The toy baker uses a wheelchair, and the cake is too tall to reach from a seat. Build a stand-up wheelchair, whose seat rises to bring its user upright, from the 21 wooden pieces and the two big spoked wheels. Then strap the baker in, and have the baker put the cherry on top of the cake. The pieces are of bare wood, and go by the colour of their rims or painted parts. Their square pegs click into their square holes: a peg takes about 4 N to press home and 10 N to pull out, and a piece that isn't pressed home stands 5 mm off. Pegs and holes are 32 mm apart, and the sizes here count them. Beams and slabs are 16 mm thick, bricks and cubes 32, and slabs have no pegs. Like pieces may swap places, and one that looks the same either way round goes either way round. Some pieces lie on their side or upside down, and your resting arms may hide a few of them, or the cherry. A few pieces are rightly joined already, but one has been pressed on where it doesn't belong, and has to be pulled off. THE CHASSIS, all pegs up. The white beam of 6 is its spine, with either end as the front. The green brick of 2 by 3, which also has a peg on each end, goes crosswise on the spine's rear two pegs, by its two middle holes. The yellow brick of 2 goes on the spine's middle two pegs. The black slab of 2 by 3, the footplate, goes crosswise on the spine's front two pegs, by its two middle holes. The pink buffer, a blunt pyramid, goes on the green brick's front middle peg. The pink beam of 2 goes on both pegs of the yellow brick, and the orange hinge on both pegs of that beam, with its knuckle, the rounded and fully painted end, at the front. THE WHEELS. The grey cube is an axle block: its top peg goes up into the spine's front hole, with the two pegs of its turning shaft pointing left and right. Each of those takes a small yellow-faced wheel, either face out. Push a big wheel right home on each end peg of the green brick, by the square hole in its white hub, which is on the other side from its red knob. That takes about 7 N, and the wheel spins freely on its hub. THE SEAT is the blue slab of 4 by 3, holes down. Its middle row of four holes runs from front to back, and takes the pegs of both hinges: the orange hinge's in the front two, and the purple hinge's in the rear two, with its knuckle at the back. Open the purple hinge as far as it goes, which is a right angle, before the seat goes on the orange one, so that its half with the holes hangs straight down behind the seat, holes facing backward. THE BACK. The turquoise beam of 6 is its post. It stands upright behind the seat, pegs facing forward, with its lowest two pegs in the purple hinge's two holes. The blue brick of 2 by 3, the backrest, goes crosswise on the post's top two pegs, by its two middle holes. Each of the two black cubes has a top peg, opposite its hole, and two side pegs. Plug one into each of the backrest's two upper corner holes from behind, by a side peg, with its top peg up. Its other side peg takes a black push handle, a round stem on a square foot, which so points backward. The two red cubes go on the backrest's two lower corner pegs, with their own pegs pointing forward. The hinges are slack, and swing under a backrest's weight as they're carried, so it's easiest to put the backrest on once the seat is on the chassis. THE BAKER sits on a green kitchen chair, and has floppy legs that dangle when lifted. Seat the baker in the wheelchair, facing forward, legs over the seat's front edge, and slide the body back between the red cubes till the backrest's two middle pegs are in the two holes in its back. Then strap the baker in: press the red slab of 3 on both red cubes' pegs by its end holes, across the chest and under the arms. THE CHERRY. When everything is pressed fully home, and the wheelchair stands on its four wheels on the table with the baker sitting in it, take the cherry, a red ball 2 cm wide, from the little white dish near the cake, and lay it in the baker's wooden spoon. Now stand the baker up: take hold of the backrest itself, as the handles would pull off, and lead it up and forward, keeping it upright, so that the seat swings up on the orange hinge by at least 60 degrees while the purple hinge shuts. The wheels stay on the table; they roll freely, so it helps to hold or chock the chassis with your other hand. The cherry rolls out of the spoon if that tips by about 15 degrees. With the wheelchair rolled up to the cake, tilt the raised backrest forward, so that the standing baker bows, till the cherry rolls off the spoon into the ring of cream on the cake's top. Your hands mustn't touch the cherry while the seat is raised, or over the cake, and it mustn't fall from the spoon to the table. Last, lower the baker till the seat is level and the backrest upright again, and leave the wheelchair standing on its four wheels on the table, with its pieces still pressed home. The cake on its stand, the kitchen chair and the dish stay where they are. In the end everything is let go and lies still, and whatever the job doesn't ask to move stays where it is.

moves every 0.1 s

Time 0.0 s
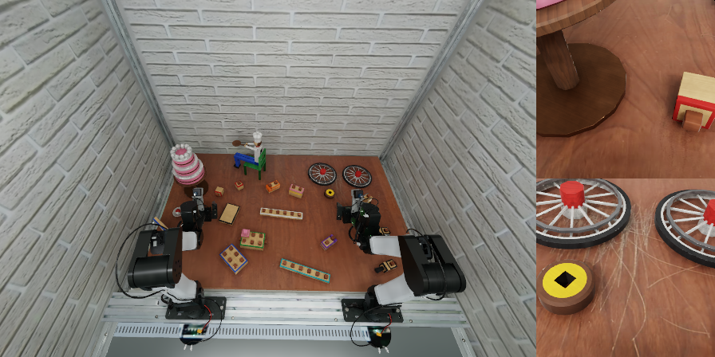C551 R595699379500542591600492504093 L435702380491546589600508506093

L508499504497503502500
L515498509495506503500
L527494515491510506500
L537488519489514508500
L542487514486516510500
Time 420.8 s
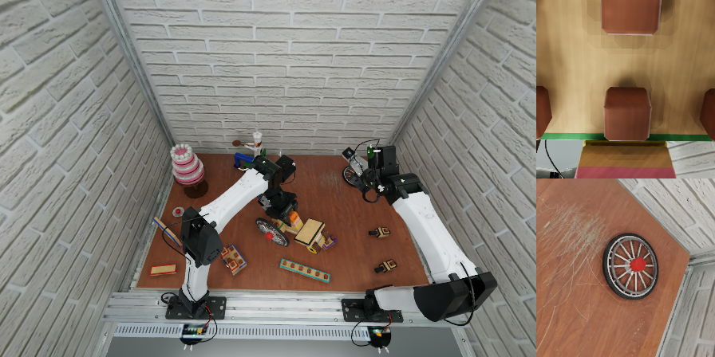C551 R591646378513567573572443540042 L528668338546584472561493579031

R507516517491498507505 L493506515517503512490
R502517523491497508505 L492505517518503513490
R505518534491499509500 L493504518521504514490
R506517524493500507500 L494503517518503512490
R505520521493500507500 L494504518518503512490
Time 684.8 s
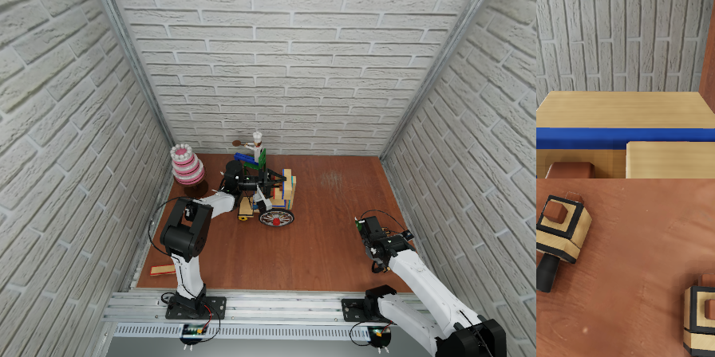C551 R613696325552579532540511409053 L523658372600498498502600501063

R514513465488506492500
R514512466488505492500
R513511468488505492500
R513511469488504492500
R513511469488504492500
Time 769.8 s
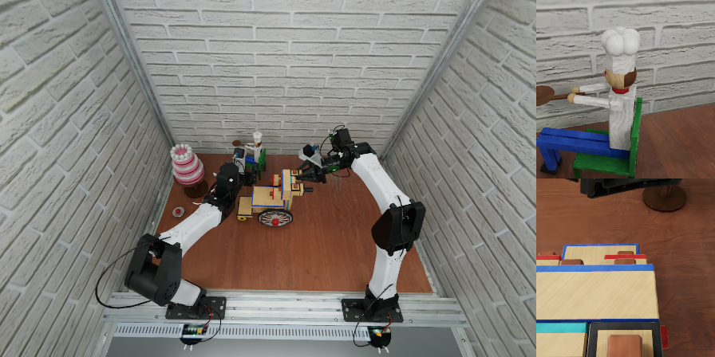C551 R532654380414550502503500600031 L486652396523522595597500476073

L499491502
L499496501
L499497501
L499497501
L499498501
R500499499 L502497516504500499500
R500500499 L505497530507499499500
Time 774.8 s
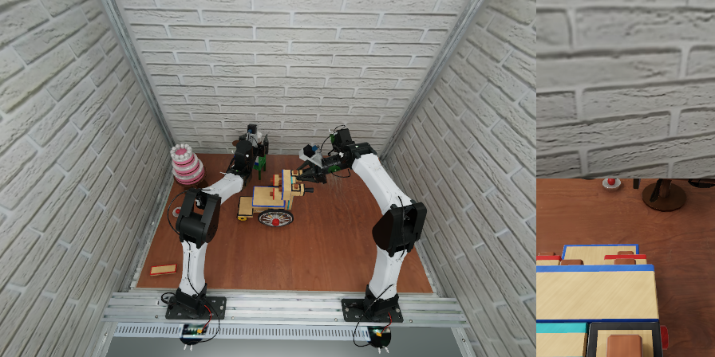C551 R533654379414550503503500600031 L495651435521500598598500479073

R499503501 L499498500501500500460
R499503500 L500498500501500500460
R499503500 L500498500501500500460
R499503501 L500498500501500500460
R499502500 L501498500501500500461
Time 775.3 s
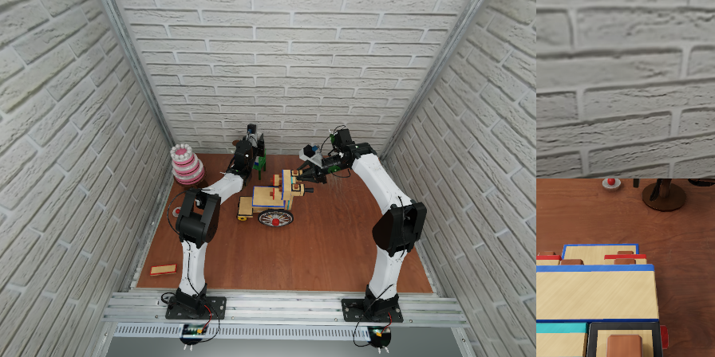C551 R533654380414550503503500600031 L495651435521500598598500479040

R499502500 L501498500501500500461
R499502500 L499485499
R499502500 L497473499
R499502500 L492458500
R499502500 L487444500
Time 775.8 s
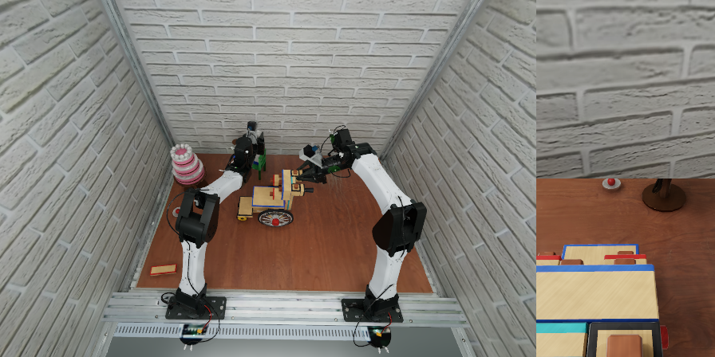C551 R533654380413550503503500600031 L495649436522503598598501478040

R499502500 L483433500504500498490
R500502500 L481427498504500498490
R500502500 L480424496505501498490
R500502500 L479425496505501498490
R500502500 L476430496505501498490
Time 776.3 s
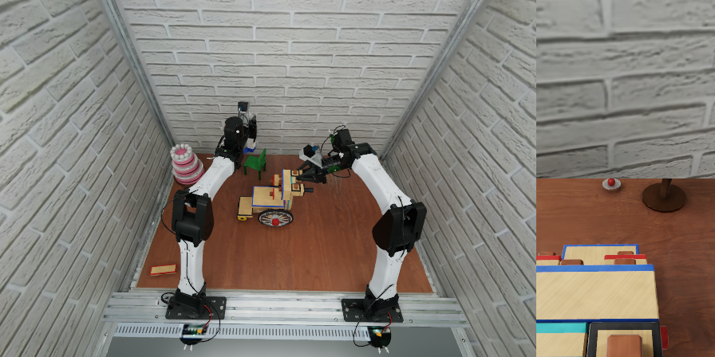C551 R533654380413550503503500600031 L487632441521503598598501479040

R500502500 L473435498504501499490
R500502500 L473447491502500502490
L474459486500499505490
L486476473498498508490
L495477460498497511490
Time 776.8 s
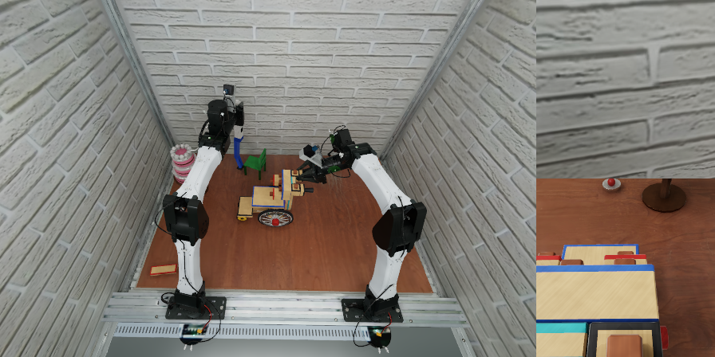C551 R533654380413550503503500600031 L475617440518506598598506482040

L499469459502498508490
L501459453506497507490
L504459451507496506490
L505471460505496504490
L505472459505495502490
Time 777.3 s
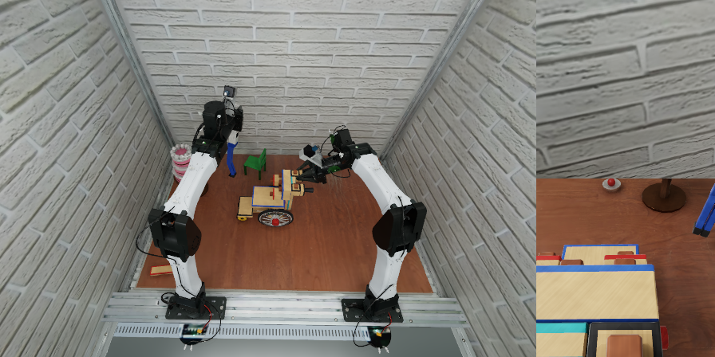C551 R533654380413550503503500600031 L476610425516508598597514483040

L503474457506494501490
L502479463505494500490
L503474459506493498490
L503470455507492497490
L501475461506492497490
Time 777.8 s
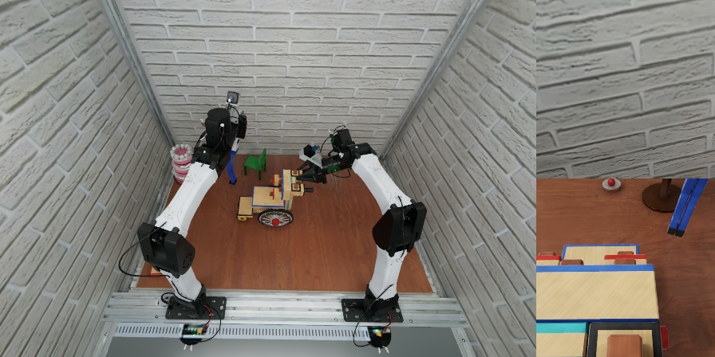C551 R533654380413550503503500600031 L479608413511508599598516488040

L501472458507491494490
L499473456507489492490
L498479463506491493490
L498477460506490492490
L495476457506489490490
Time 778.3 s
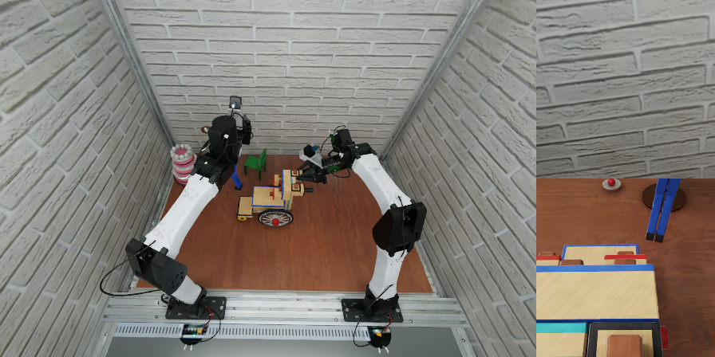C551 R533654380413550503503500600031 L482602400504505600599513496040

L496481463505490491490
L496481462504490491490
L494481463504489491490
L494487470503491493490
L493487470503492493490
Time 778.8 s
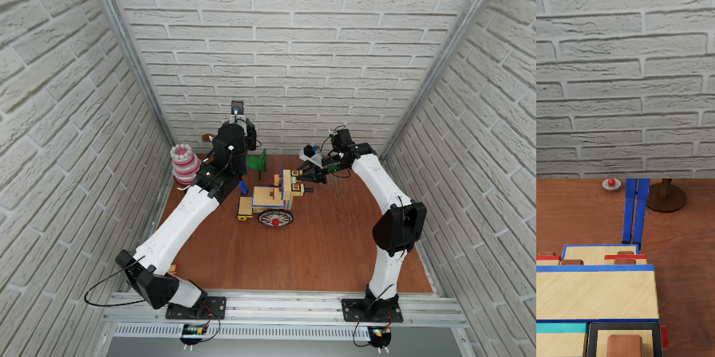C551 R533654380413550503503500600031 L484597388496502600600507503040

L491489472503491493490
L493491476503493494490
L494491477503494494490
L492492479503494494490
L493492481503495495490
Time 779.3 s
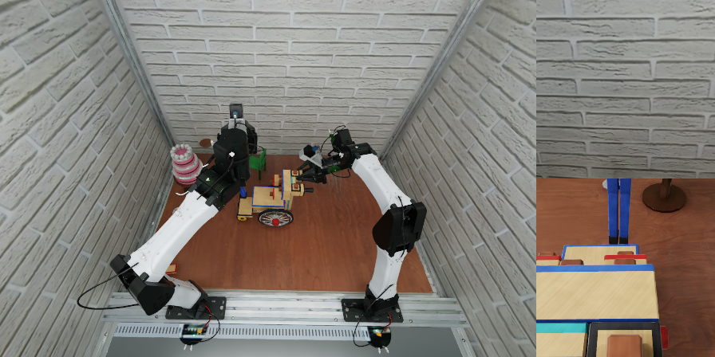C551 R533654380413550503503500600031 L484595382491501600600504509040

L493493481503495495490
L493493482502495495490
L493493483502496495490
L494493483502497495490
L493492483503497495490
